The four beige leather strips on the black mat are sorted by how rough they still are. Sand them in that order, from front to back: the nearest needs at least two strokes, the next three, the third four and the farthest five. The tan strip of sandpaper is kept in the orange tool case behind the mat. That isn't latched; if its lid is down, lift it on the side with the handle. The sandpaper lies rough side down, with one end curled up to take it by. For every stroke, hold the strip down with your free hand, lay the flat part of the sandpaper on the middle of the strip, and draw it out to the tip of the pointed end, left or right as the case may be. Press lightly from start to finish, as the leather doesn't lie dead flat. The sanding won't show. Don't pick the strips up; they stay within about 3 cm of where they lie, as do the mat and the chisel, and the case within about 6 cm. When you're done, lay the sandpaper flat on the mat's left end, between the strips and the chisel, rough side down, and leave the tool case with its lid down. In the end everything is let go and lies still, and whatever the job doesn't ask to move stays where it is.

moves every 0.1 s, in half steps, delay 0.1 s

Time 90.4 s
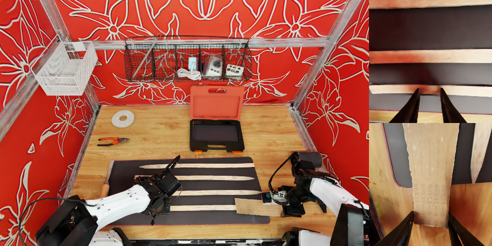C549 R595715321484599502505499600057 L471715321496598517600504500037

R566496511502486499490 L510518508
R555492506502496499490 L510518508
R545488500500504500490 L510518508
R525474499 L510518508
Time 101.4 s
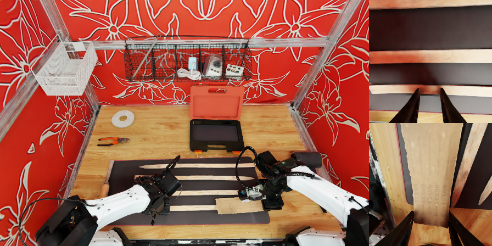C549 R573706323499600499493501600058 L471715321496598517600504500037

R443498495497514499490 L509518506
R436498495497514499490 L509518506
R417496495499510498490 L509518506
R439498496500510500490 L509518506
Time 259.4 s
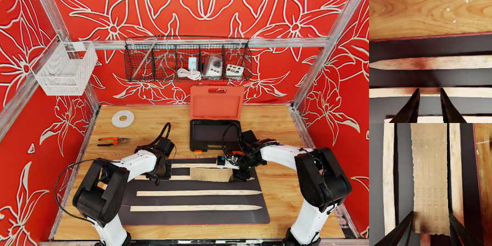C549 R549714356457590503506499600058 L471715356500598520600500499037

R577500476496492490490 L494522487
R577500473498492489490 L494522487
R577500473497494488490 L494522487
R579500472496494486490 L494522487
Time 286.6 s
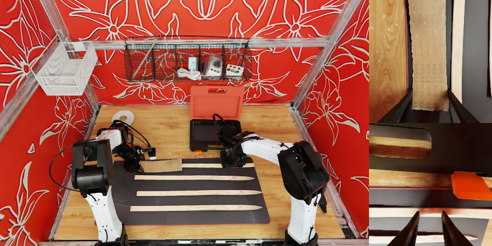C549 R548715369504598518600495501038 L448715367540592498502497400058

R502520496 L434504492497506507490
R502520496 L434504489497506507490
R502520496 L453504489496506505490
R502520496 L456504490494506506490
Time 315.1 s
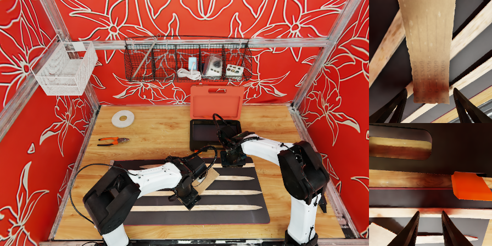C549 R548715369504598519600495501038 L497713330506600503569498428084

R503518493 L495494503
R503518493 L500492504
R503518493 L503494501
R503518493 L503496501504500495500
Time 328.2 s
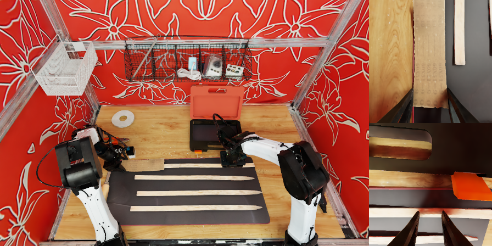C549 R548715369504598519600496501038 L427715369546589501503500400058

R503520493 L468482475490506506490
R503518493 L484468475490504504490
R503518493 L499458475490504504490
R503518493 L504452476490502504490
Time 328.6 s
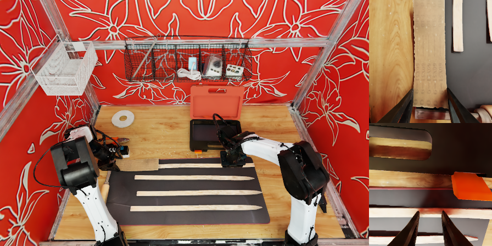C549 R548715369504598519600496501038 L422713369545589500502499400058

R503518493 L527458479493502504490
R503518493 L548464482494502506490
R503520493 L571468482495500508490
R503518493 L587478481495498508490
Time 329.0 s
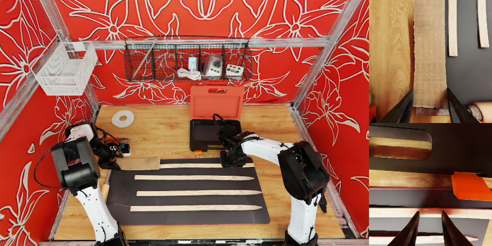C549 R548715369504598519600496501038 L425709368545589498500498400058

R503518493 L589484484496496509490
R503518493 L561486492499494510490
R503518493 L559486496500492507490
R503520493 L563488499500490507490
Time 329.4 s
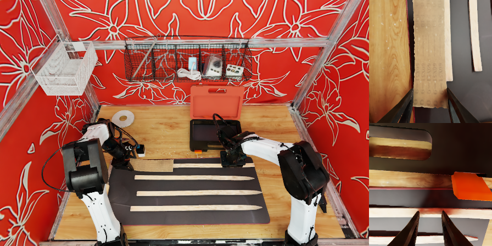C549 R548715369504598519600496501038 L440708367543590495497496400058

R503520493 L575488496499490506490
R503518493 L563488496500492504490
R503518493 L566486497502492503490
R503518493 L569486497502490503490
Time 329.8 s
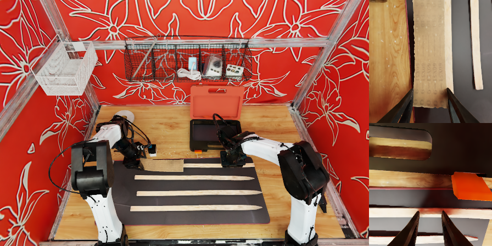C549 R548715369504598519600496501038 L452708367542591495497495400058

R503520493 L579486498501490502490
R503518493 L567486498501492502490
R503518493 L567486498503492501490
R503520493 L570486499503490501490
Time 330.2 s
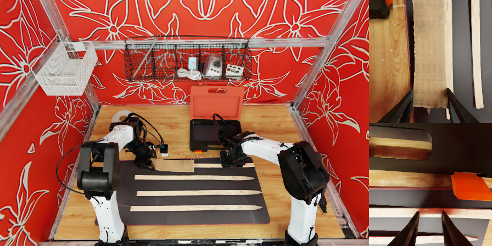C549 R548715369504598519600496501038 L464708367541591494497495400058

R503518493 L580486500503490501490
R503520493 L567486501503492501490
R503518493 L565488502503492501490
R503518493 L561492507503490501490
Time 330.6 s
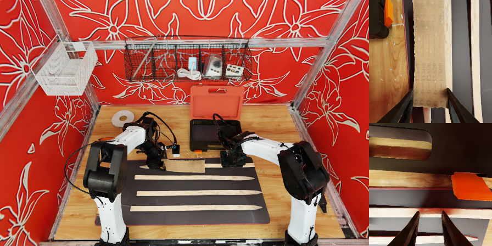C549 R548715369504598519600496501038 L476708366541591494497494400058

R503520493 L558494511504490500490
R503518493 L555496513506492501490
R503518493 L546500514504492502490
R503518493 L526502515504492502490
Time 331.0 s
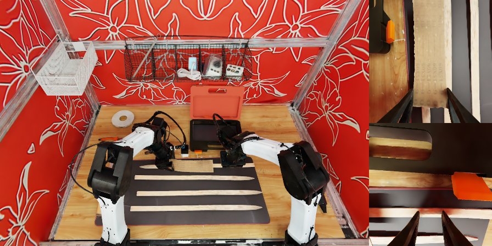C549 R548715369504598519600496501038 L485707366541591495498495400058

R503520493 L520504513502492503490
R503520493 L516504511502494503490
R503518493 L517504513502494503490
R503518493 L518506510503496505490
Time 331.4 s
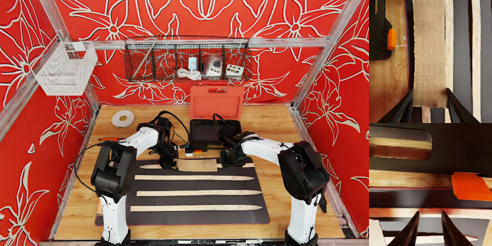C549 R548715369504598519600496501038 L489708367542591495499494400058

R503518493 L518506510503496505490
R503520493 L516506511503494505490
R503520493 L515504512505494504490
R503518493 L507502512505494504490
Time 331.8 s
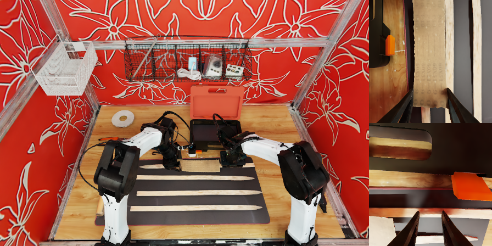C549 R548715369504598519600496501038 L492709366542591494499494400058

R503518493 L502502511505496504490
R503518493 L499502510503496505490
R503520493 L499502510503496505490
R503518493 L498502508503496505490
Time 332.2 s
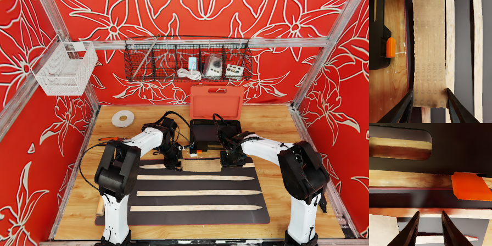C549 R548715369504598519600496501038 L493709367542591495500494400058

R503518493 L497502507503496505490
R503518493 L497500507503496505490
R503518493 L499500506
R503518493 L500498504
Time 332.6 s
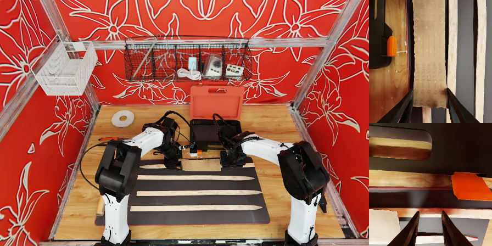C549 R548715369504598519600496501038 L492709367540591496501495400058

R503518493
R503518493
R503520493
R503520493
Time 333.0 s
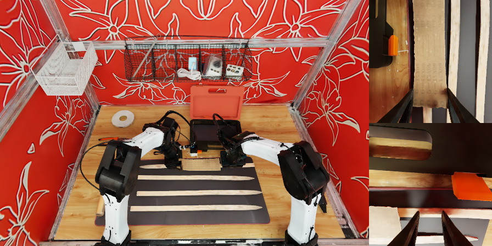C549 R548715369504598519600496501038 L492709368539592497502496400058

R503518493
R503518493 L499508498500502496490
R503518493 L499516498497502492490
R503520493 L493522497496502493490
R503520493 L492528491494504494490
R503520493 L480530487492504495490
R503518493 L474528485492504495490
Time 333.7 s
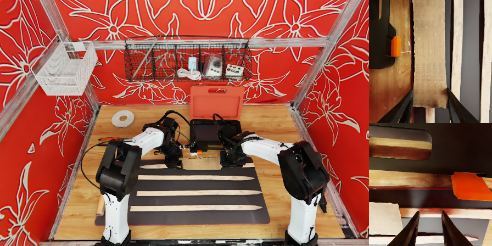C549 R548715369504598519600496501038 L492710369540591498502497400058

R503518493 L463522483494504494490
R503518493 L456518483494504494490
R503520493 L447514479494504494490
R503520493 L438508480497504495490
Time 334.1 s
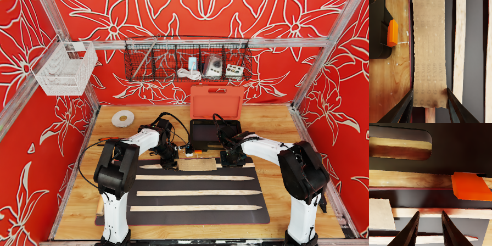C549 R548715369504598519600496501038 L487713369542591497502496400058

R503518493 L430506475497504495490
R503520493 L422504473
R503518493 L422504473496504498490
R503520493 L425504471497506499490
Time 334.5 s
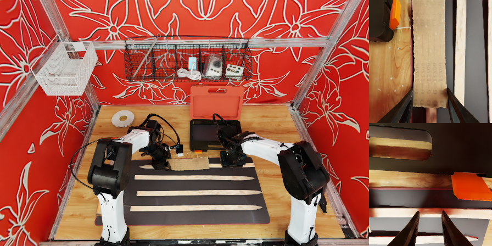C549 R548715369504598519600496501038 L478714370546589498503496400058

R503520493 L427504470496506500490
R503518493 L429504469496506500490
R503520493 L426504468494506501490
R503520493 L429504469494508501490
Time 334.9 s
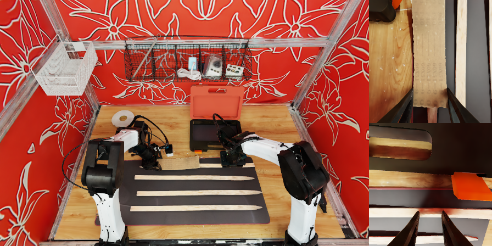C549 R548715370504598519600496501038 L467714370547588499504497400058

R503518493 L433504469494508501490
R503518493 L436504469495508503490
R503520493 L435506472495508503490
R503520493 L436506474493508504490
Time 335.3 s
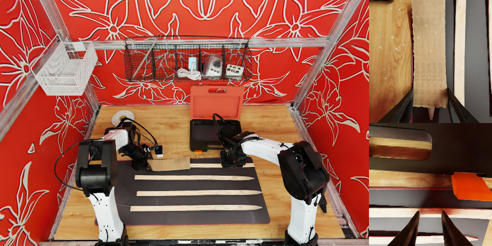C549 R548715370504598519600496501038 L457714369546589499503497400058

R503518493 L433506476493506504490
R503518493 L434506477493506504490
R503520493 L436508476492506503490
R503520493 L438508475491506501490
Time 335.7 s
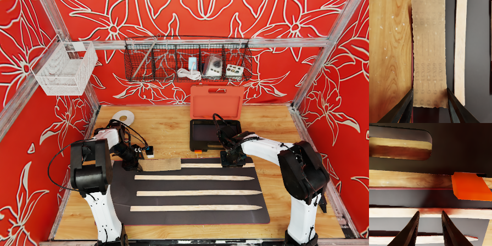C549 R548715370504598519600496501038 L446714369543590500504499400058

R503518493 L438508473489508502490
R503518493 L438510473489508502490
R503520493 L437510471489506502490
R503520493 L437510471489506502490
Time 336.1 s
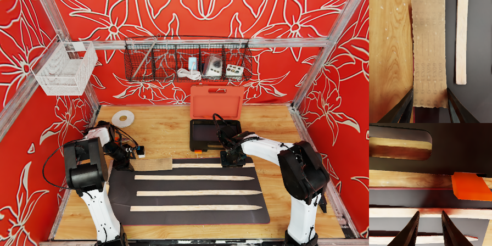C549 R548715370504598519600496501038 L436714370542591500503499400058

R503518493 L436510469489506502490
R503520493 L436510469489506502490
R503520493 L446506470490506499490
R503518493 L453502470490506499490
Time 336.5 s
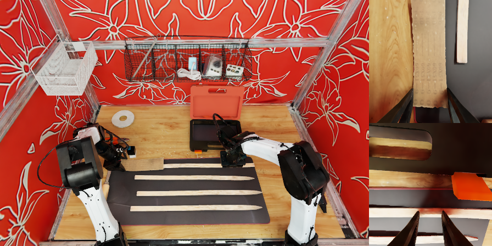C549 R548715370504598519600496501038 L426715370541591501504499400058

R503518493 L473486472490508499490
R503518493 L491470470489506497490
R503520493 L507460470488506496490
R503518493 L514454470490504495490
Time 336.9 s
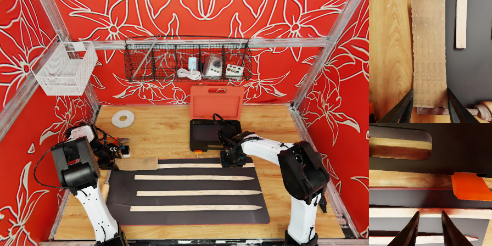C549 R548715370504598519600496501038 L420713370539592500503499400058

R503518493 L536462471491504496490
R503520493 L556468472493504497490
R503520493 L580472476496502500490
R503518493 L596480476494500501490
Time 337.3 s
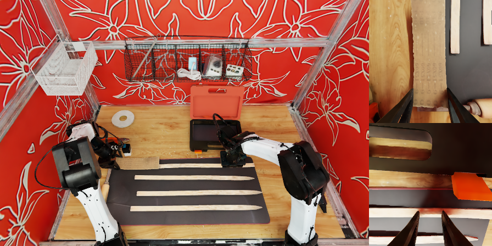C549 R548715370504598519600496501038 L424709369539592498501497400058

R503520493 L596484480
R503518493 L569488485496494500490
R503518493 L564490486497492499490
R503520493 L571490489497492499490
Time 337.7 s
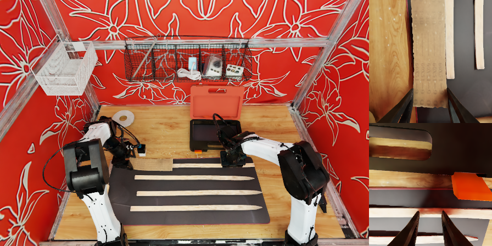C549 R548715370504598519600496501038 L439708368537593496498496400058

R503520493 L583490486497494499490
R503518493 L571488489
R503518493 L571490489498494497490
R503520493 L573490488498492497490
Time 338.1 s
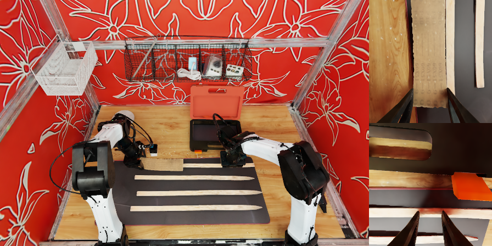C549 R548715370504598519600496501038 L451707368536593495497496400058

R503518493 L582490489497492495490
R503518493 L571488486499494494490
R503518493 L573488488499494494490
R503518493 L575488488499494494490
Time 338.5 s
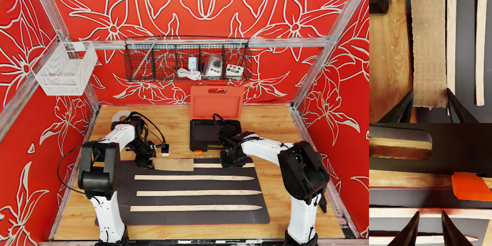C549 R548715370504598519600496501038 L463708368536593495498496400058

R503520493 L586488491499494494490
R503520493 L572488491499494494490
R503518493 L570492494499494494490
R503518493 L564494500499492494490
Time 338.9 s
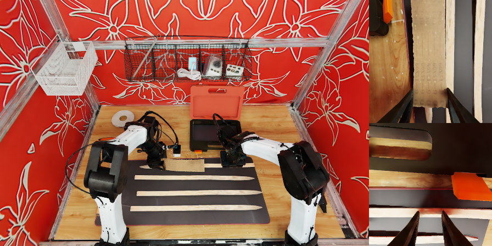C549 R548715370504598519600496501038 L475708367536593495497496400058

R503520493 L562498501500494496490
R503520493 L560500502500496496490
R503518493 L549506500498496497490
R503518493 L528508499496494498490
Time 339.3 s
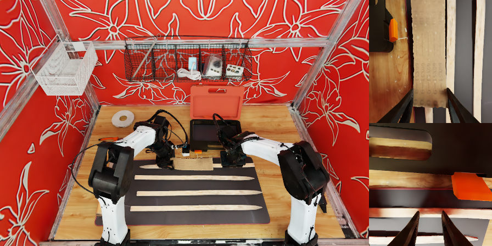C549 R548715370504598519600496501038 L485707367537593497498497400058

R503520493 L520510502496494498490
R503520493 L518508503
R503518493 L520510502
R503518493 L521510499
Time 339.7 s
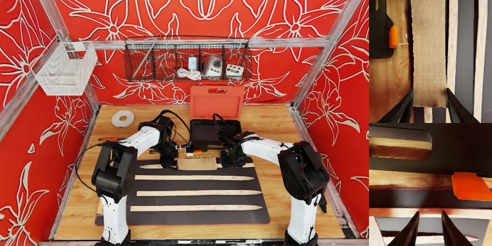C549 R548715370504598519600496501038 L488708368537593497501496400058

R503518493 L521508496
R503520493 L521508499
R503518493 L517508501
R503520493 L510508501
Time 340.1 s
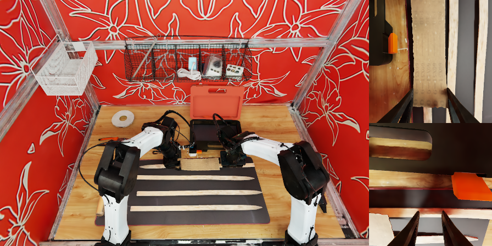C549 R548715370504598519600496501038 L491708368538593497501496400058

R503520493 L504506500
R503520493 L502506499
R503518493 L502506499
R503518493 L502506499
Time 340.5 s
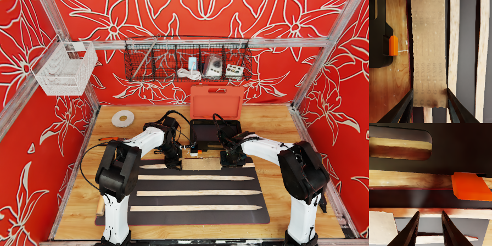C549 R548715370504598519600496501038 L492709368538593497501496400058

R503520493 L501506497
R503520493 L501504497
R503518493
R503520493
R503520493
R503518493 L499508498496502500490
R503518493 L497516499494502499490
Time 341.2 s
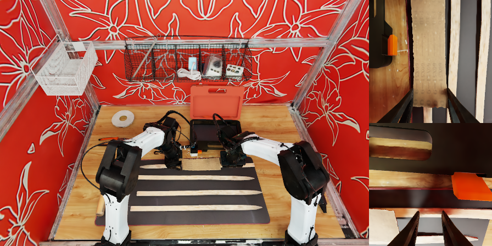C549 R548715370504598519600496501038 L492709368538593496501496400058

R503518493 L494520499
R503520493 L491520496
R503520493 L485514495
R503518493 L476514496
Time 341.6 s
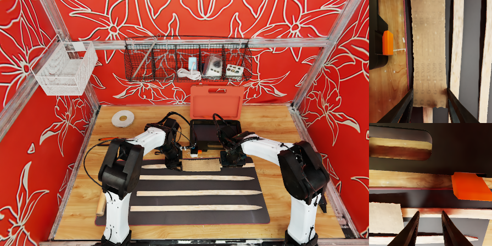C549 R548715370504598519600496501038 L492712368537593495501494400058

R503518493 L461514491
R503520493 L450510488
R503518493 L441508485
R503520493 L428504483497502499490
